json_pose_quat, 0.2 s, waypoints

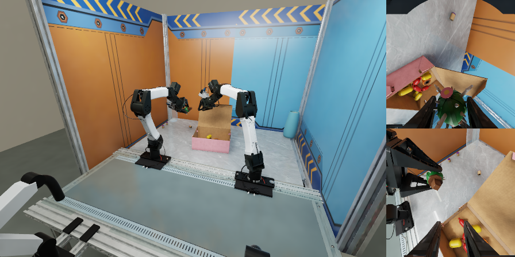R 327 105 262, 19 69 -69, 85 -47 -23, 37. L 336 223 245, 66 -35 -66, 72 3 70, 50. Camera -828 -270 634, 86 33 -39, 36 -93 0
{"right": {"position": [0.327, 0.105, 0.262], "rotation": [0.283, -0.813, -0.431, -0.270], "gripper": 0.037}, "left": {"position": [0.336, 0.223, 0.245], "rotation": [0.383, 0.681, 0.607, 0.145], "gripper": 0.050}}

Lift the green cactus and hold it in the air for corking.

{"right": {"position": [0.318, 0.121, 0.317], "rotation": [0.374, -0.777, -0.398, -0.313], "gripper": 0.036}, "left": {"position": [0.336, 0.196, 0.270], "rotation": [0.472, 0.671, 0.559, 0.121], "gripper": 0.007}}
